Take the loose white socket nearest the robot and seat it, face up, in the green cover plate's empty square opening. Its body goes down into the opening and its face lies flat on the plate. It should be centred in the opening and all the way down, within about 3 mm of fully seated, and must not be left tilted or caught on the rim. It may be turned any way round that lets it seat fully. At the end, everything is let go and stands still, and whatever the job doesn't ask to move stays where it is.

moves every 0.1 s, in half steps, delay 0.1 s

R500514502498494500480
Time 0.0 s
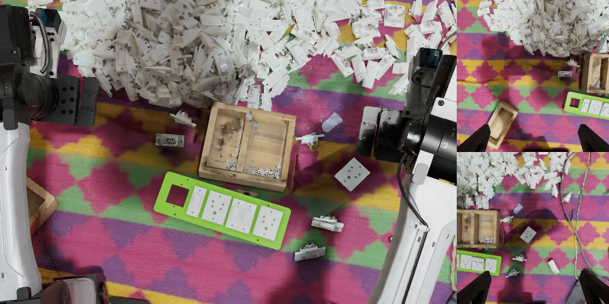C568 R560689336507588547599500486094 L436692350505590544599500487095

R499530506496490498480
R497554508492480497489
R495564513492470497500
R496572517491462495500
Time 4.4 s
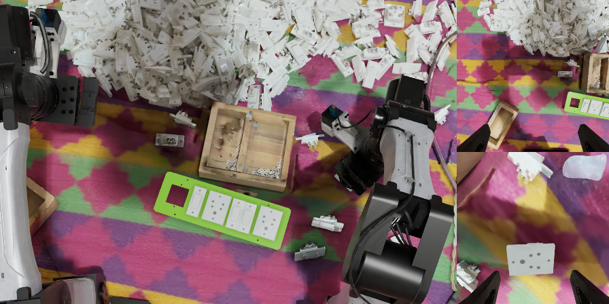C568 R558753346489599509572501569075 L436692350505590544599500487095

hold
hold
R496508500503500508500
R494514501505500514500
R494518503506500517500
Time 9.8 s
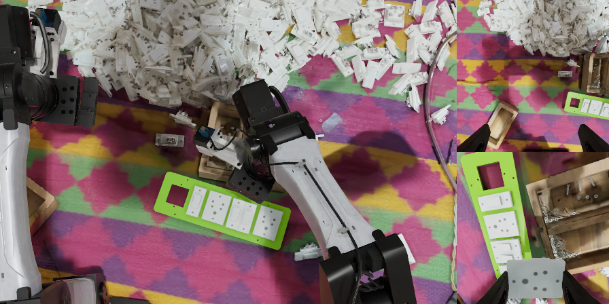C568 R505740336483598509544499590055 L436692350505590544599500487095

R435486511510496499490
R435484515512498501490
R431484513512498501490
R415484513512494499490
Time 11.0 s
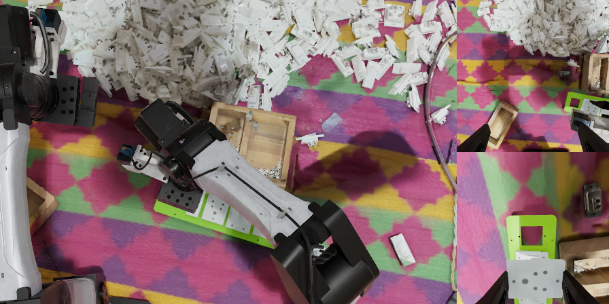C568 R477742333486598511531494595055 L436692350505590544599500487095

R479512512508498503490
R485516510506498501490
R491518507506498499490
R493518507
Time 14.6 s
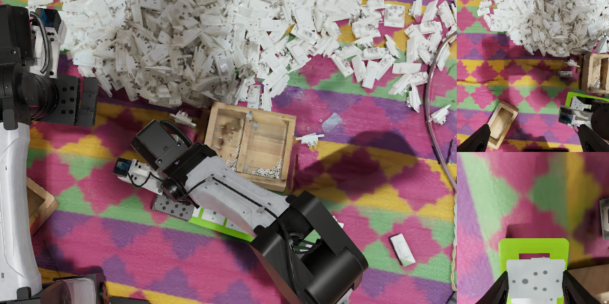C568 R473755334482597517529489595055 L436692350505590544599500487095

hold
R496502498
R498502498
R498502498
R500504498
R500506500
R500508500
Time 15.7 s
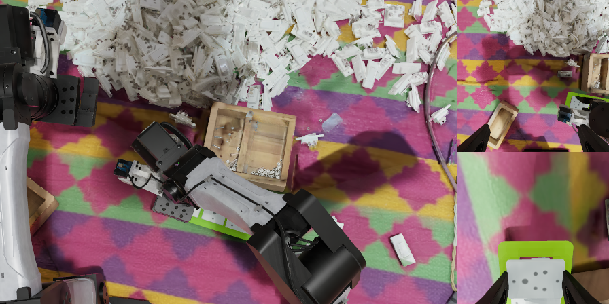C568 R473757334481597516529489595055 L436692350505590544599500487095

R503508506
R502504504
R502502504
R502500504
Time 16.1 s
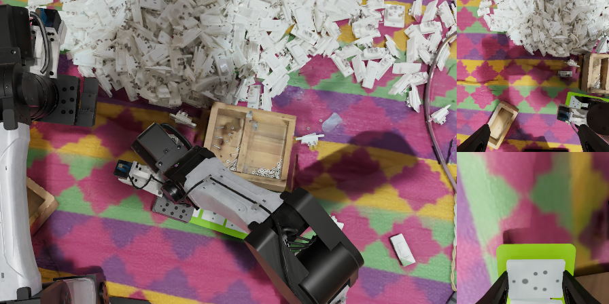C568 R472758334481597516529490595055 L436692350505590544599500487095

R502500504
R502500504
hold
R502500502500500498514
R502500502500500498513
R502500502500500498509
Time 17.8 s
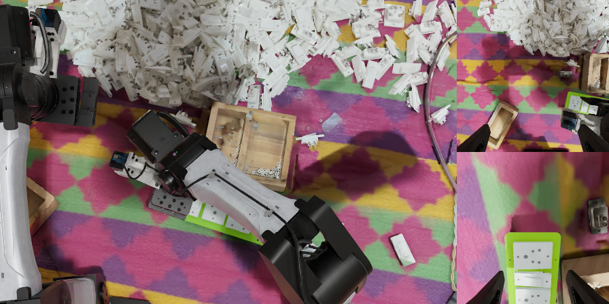C568 R472746334482597516529490595066 L436692350505590544599500487095

R511476487
R509486489
R503484494
R500482496
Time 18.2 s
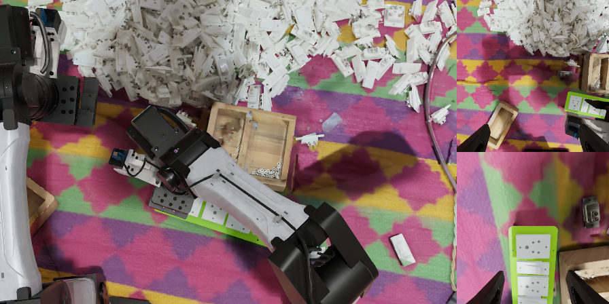C568 R474743333483597515529491595066 L436692350505590544599500487095

R500482498
R498484500
R498490500
R498496500
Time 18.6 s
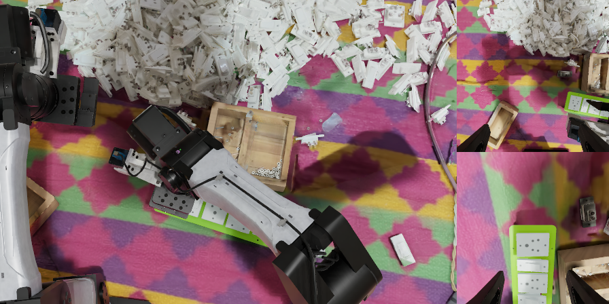C568 R474741333482597516529490595066 L436692350505590544599500487095

hold
hold
hold
hold
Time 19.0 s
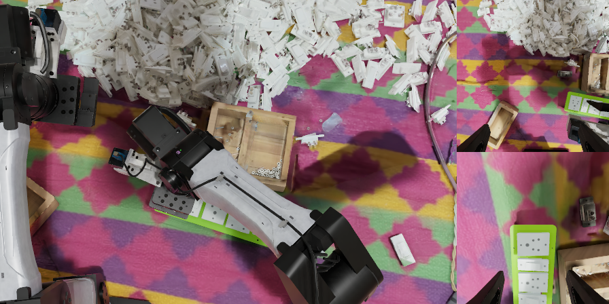C568 R474741333482597516529490595066 L436692350505590544599500487095

hold
hold
hold
hold
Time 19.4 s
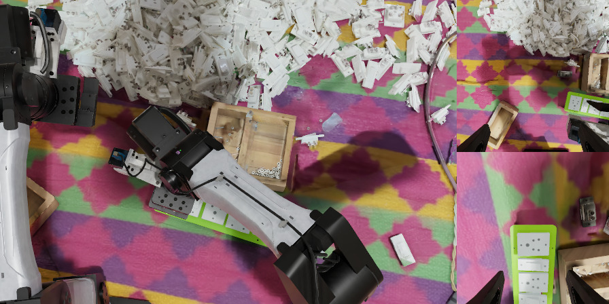C568 R474741333482597516529490595066 L436692350505590544599500487095

hold
hold
hold
hold
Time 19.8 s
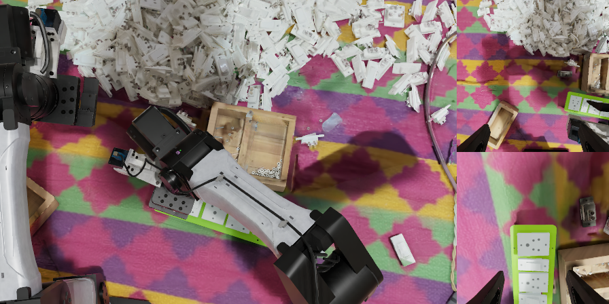C568 R474741333482597516529490595066 L436692350505590544599500487095

done
